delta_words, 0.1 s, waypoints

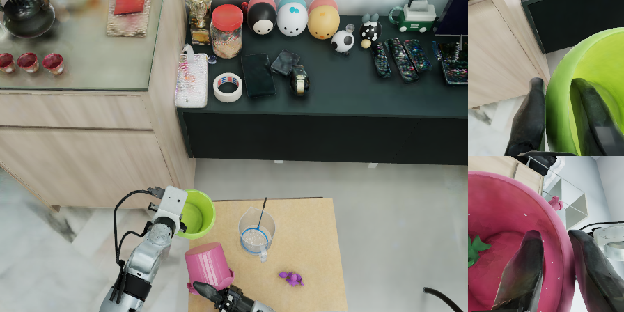R -99 1018 189, -89 -16 42, -10 -85 -52, 19. L -166 949 375, 5 61 79, 93 27 -27, 18. Camera 1295, -2 89 46, 100 2 0

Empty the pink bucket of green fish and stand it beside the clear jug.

R right 6 down 4 near 10 tipaway 8 cw 2 tipright 4 close 19 L left 2 up 12 away 4 tipaway 2 tipright 1 close 18
